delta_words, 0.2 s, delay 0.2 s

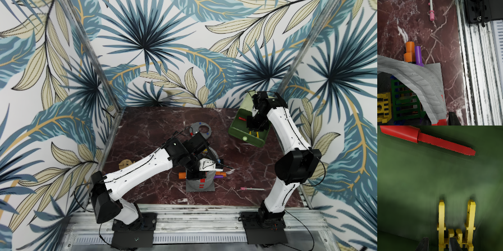R 356 676 502, 8 97 21, 98 -4 -17, 19. L 76 668 250, 48 87 -7, -9 -3 -100, 15. Camera 890, 1 79 61, 100 -2 0

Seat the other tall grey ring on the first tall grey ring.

R right 0 close 1 L left 1 down 17 near 1 tipnear 1 tipleft 1 close 15
